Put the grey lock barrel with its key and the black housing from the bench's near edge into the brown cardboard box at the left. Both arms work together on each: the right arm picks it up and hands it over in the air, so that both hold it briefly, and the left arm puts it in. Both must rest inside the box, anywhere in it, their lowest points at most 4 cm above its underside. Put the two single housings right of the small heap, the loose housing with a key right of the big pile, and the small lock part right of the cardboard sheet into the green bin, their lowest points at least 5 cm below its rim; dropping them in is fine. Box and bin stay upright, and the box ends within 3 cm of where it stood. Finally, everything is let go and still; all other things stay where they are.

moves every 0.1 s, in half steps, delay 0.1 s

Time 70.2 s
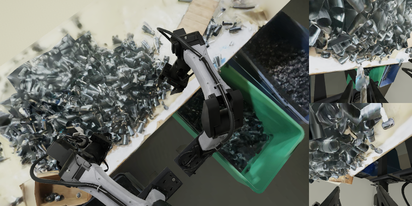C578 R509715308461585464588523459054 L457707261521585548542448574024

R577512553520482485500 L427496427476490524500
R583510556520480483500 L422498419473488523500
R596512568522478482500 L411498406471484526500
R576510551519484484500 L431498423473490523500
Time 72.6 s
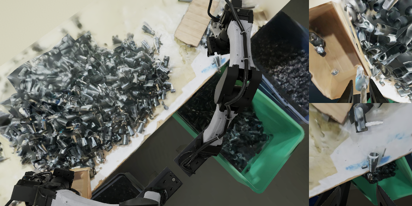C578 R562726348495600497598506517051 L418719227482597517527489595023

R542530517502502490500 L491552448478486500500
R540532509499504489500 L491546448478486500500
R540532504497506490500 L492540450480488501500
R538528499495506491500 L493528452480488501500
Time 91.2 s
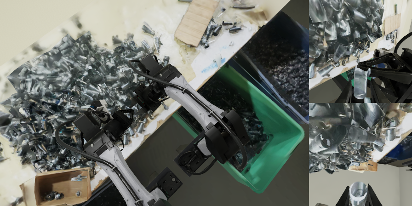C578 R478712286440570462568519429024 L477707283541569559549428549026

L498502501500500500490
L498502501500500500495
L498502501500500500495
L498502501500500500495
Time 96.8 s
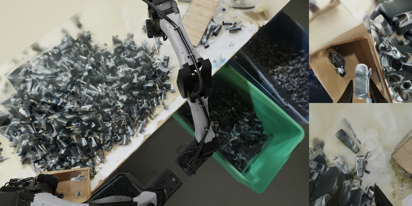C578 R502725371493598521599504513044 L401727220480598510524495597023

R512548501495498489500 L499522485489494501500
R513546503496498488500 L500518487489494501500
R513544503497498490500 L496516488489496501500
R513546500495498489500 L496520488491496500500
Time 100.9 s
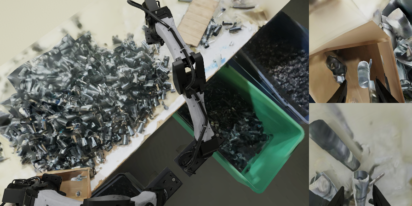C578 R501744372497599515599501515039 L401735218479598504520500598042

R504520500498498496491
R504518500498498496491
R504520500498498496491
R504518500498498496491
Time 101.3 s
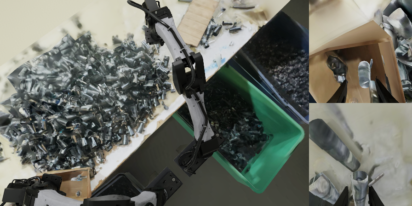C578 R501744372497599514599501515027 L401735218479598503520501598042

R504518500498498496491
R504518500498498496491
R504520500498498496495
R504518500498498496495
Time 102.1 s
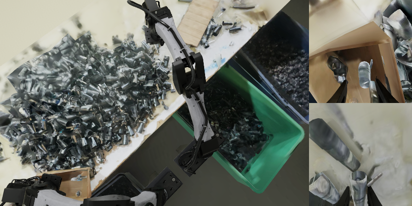C578 R501744372497599514599501516024 L400735218479598503520501598042

R502502504
R502502504
hold
hold
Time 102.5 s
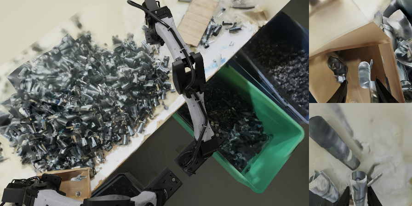C578 R501744372497599513599501516024 L400735218479598503520501598042

hold
hold
hold
hold
hold
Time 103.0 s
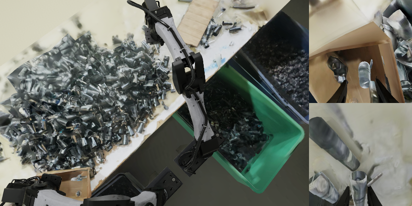C578 R501744372498599514599500516024 L400735218479598503520501598042

R506486499 L502494499
R512472496 L502486499
R527432495503502501500 L502464499
R541396492505504502500 L500444500
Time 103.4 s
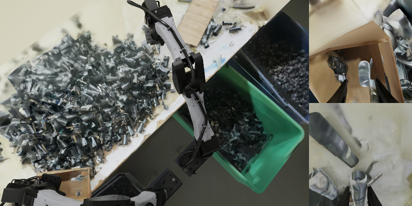C578 R502744371499599511599499517024 L401734218480598503520501598042

R553372489511508503500 L498418501
R564352489519512506500 L497400499501500506500
R573374471519514506500 L496394500501500511500
R576418447513516503500 L494394501502500513500
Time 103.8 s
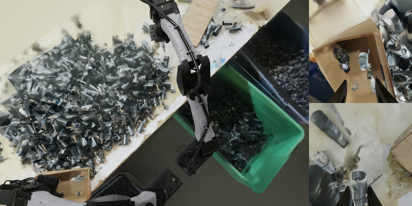C578 R509730367499599512599499515024 L402725218484599502520501598042

R566460444507514501500 L498408501502500513500
R564486440504516500500 L498420501502500513500
R565496438507518501500 L502428499501500511500
R570494430510520502500 L502430499500500509500
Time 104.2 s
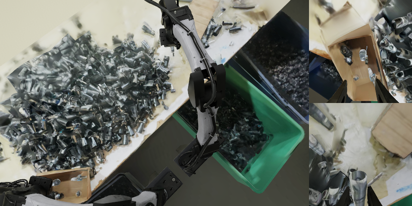C578 R518725358500599515600498510024 L402714218483598503520501598042

R556486447510518502500 L502440499501500511500
R556488447508518503500 L500450500500500509500
R558496441508520503500 L505456497501500506500
R567502430508522503500 L502452499502500508500
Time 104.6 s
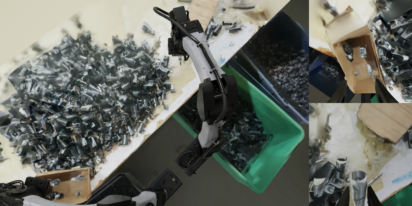C578 R526726349501598518600498503024 L402707218482598503520501598042

R553496446508520503500 L502462499501500506500
R551496447508518503500 L502470499
R555502440510520502500 L504476498
R565506429508522503500 L504480498
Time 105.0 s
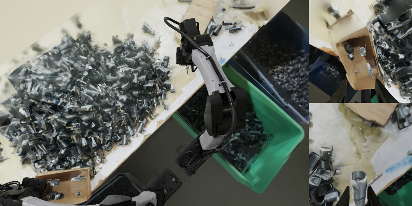C578 R534727340503598520600498496024 L402702218480598503520501598042

R552500444507518501500 L502484499
R551502447507518501500 L501486497
R553508441508518503500 L502490499
R562512428508520503500 L504492498
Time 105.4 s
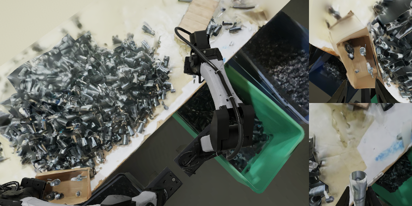C578 R542728331504597522599498489024 L402701218480598503520501598042

R548506444508516503500 L504492498
R543508444508514503500 L504492498
R548514440507514501500 L504492498
R556518426507516501500 L504492498
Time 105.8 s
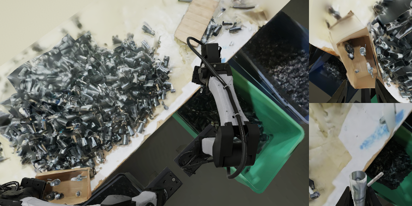C578 R550729322507597525598499480024 L402701218480598503520501598042

R541512445508512503500 L504492498
R540520446508510503500 L504492498
R541530443508510503500 L504492498
R540534437505510504500 L502492499
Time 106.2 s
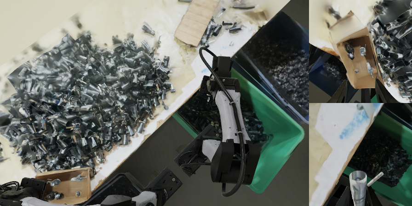C578 R558732313510596527596498471024 L402701218480598503520501598042

R533548447506510504500 L502492499
R526560455507508505500 L502494499
R516556460503506505500 L502494499
R504554469503504505500 L502494499
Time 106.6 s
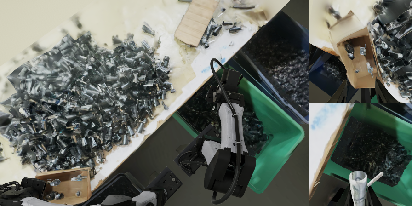C578 R565739305512595529594498465024 L402701218480598503520501598042

R500552482505502504500 L502494499
R499554480503504505500 L502496499
R496550479501504506500 L502496499
R494544480501504506500
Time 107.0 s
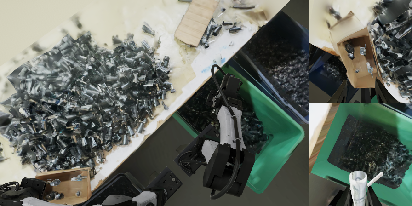C578 R567746304513594530593499464024 L402700218479598503520501598042

R495538482501504506500
R495534482499504507500
R495530482499504507500
R494530483501502506500
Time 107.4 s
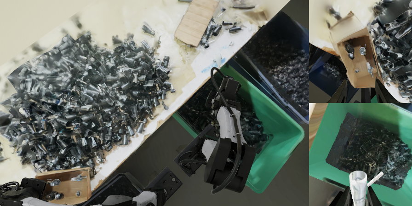C578 R567750304513594530593499462024 L402700218479598503520501598042

R494530485501502506500
R494528483501502506500
R494522483501502506519
R494516483501502506519
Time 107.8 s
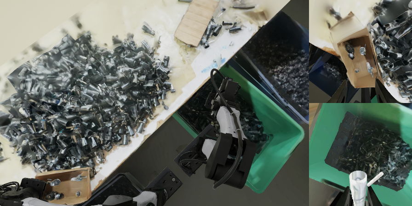C578 R568753303513594530593499462028 L402700218479598503520501598042

R493512486500502504511
R493512486
R493512486
R493512486
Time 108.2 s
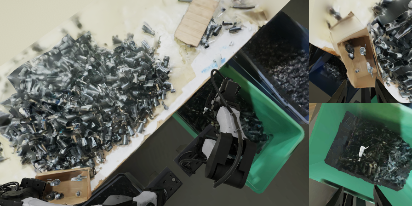C578 R568753303513594530593499462043 L402700218479598503520501598042

R493510486
R494512485500504504500
R494510485500504504500
R494510485500504504500
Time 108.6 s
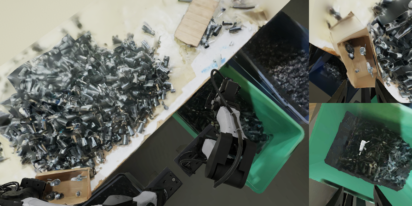C578 R568753303513594530593499462043 L402700218479598503520501598042

R493510486
R493510486
R494510485501504506500
R494510485501504506500
R493510486
R493510486
R493510486
R493512486
R493510486
R493496490502506504500
R495482494502510504500
R498440505505520502500
R506398529513528500500
R516376557520534494500
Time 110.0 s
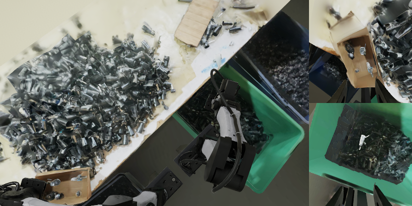C578 R566749301512596525591499459043 L402700218479598503520501598042

R520378566520540494500
R520410570516540496500
R522440574513540495500
R520464562510536497500
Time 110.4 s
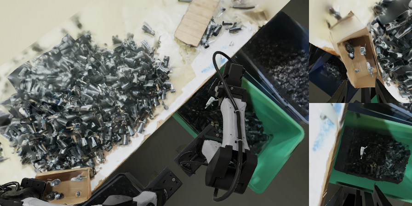C578 R569731313519593530584500446043 L402700218479598503520501598042

R521476563508534498500
R523480571508534498500
R523484580510532497500
R518486556510526497500
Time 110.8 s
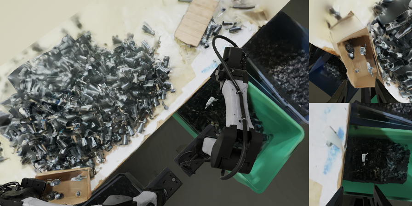C578 R572728325525593528576500435043 L402700218479598503520501598042

R519484558510526497500
R520482570512528496500
R522484583512530496500
R518488556508524498500
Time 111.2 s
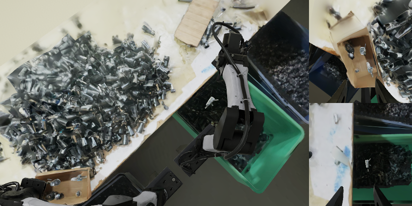C578 R574727337530591528569500427043 L402700218479598503520501598042

R519486555508524498500
R521484563508526498500
R523484580510528497500
R517490554507524496500
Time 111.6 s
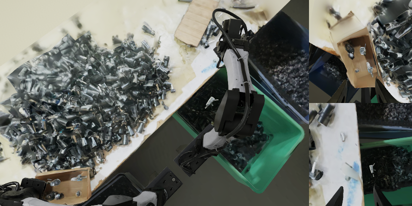C578 R577726348533591526561501421043 L402700218479598503520501598042

R518488556507524496500
R519486564507526496500
R523484580512528496500
R518490556510524497500
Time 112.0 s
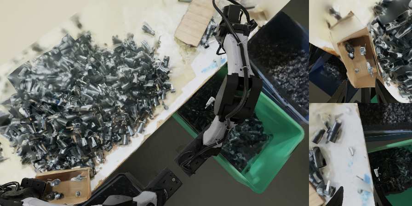C578 R579725360537590524553501415043 L402700218479598503520501598042

R518490556509524495500
R519488564507526496500
R523488580509528495500
R526502577509528495500
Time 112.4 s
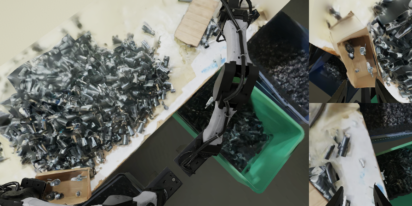C578 R582724371541589522544502410043 L402700218479598503520501598042

R528508567512526496500
R526510550510520497500
R523516531505516497500
R522518520505512497500
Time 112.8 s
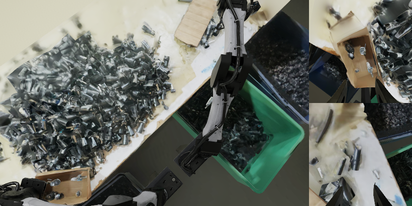C578 R585727382544588520536503407043 L402700218479598503520501598042

R523522513504510498500
R522520509504508498500
R523514510505508497500
R522510509505506497500
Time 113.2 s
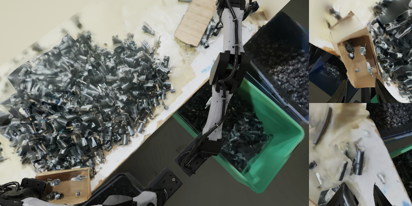C578 R585731385544588519535503406043 L402700218479598503520501598042

R522510507505506497500
R523512506504506498500
R524518503502506499500
R523516502502506499500
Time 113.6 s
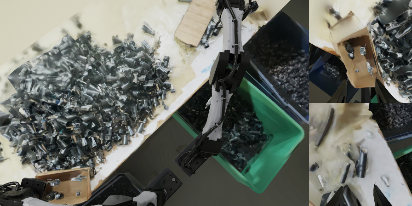C578 R585733386544587520535504406043 L402700218479598503520501598042

R523506502504506498500
R522498500504506498500
R520498499504506498500
R520498499504506498500
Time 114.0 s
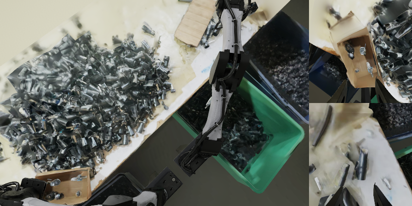C578 R586734386544587520534504406043 L402700218479598503520501598042

R521498498502506499500
R521498498502506499500
R520498499504506498500
R520500494502506499500
R519502493502506499500
R520502494502506499500
R519502493502506499500
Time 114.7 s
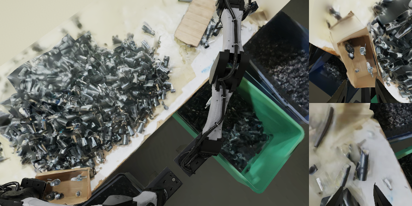C578 R586734387544587521534505406043 L402700218479598503520501598042

R519502493
R519502493
R531508495503512496495
R545514500508518494495
R555526501509520491500
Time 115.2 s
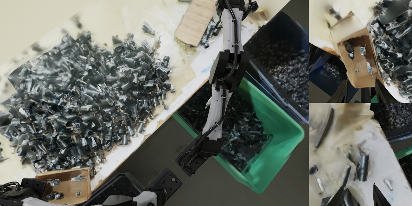C578 R587734387545587521534506406040 L402700218479598503520501598042

R560540498507522492500
R553556489500518496500
R544566484496514497500
R534554483496510500500
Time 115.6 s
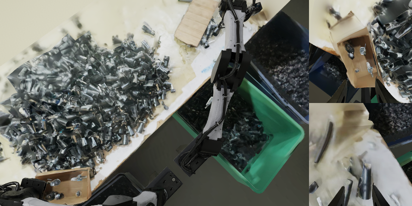C578 R593737390549584524528510405038 L402700218479598503520501598042

R529544483496508500500
R528538485497506499500
R526536485497506499500
R522536482496506500500
